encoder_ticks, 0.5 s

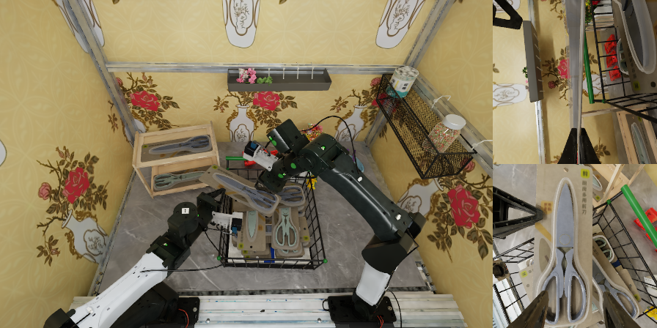R joints 44 104 123 -77 -9 -14, 293 6 303, 27 47 -84, 87 -50 0, 53. L joints -33 49 27 13 -4 93, 289 132 242, 86 -48 -16, -11 13 -99, 3. Camera -127 57 884, 64 0 -77, -1 -100 0
2551,3231,3446,1177,1946,1888,53,1671,2608,2356,2200,2008,3104,3

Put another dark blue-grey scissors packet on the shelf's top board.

2430,3237,3419,1156,1778,1595,63,1760,2538,2407,2051,1920,3071,0
